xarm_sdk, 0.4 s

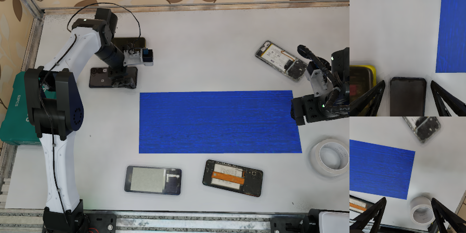R 300 -314 119, 24 4 -97, 18 -98 0, 92. L 473 196 22, 1 -34 -94, -100 -4 0, 93. Camera -1 -5 847, 36 7 -93, 2 -100 -6
right.set_servo_cartesian([299.6, -314.0, 119.5, 179.9, -14.3, 10.5])
right.set_gripper_position(825)
left.set_servo_cartesian([473.2, 196.2, 22.4, 179.9, -20.2, -87.5])
left.set_gripper_position(836)

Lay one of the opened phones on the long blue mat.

right.set_servo_cartesian([332.7, -308.4, 113.2, 180.3, -16.9, 16.7])
right.set_gripper_position(834)
left.set_servo_cartesian([470.0, 197.1, 33.2, 179.3, -19.7, -87.3])
left.set_gripper_position(838)
